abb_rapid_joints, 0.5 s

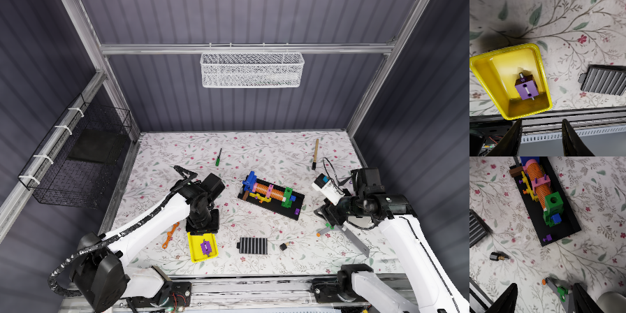R joints 1 54 53 -62 -20 -36, 216 -239 181, 41 36 -84, 67 -74 2, 60. L joints -39 77 61 -71 8 -41, 164 144 122, -4 -13 -99, 4 -99 13, 42. Camera -123 62 872, 63 -1 -78, -2 -100 0
T_ROB_R: MoveAbsJ [1.2,53.9,52.5,-61.5,-19.9,-36.5], vmax, fine, tool0;
T_ROB_R: g_MoveTo 59.9;
T_ROB_L: MoveAbsJ [-38.8,77.2,61.2,-70.7,7.8,-40.9], vmax, fine, tool0;
T_ROB_L: g_MoveTo 42.0;

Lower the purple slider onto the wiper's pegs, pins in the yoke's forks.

T_ROB_R: MoveAbsJ [1.1,53.9,52.3,-59.4,-23.8,-36.8], vmax, fine, tool0;
T_ROB_R: g_MoveTo 60.4;
T_ROB_L: MoveAbsJ [-33.3,83.5,57.1,-69.6,11.5,-48.4], vmax, fine, tool0;
T_ROB_L: g_MoveTo 42.8;
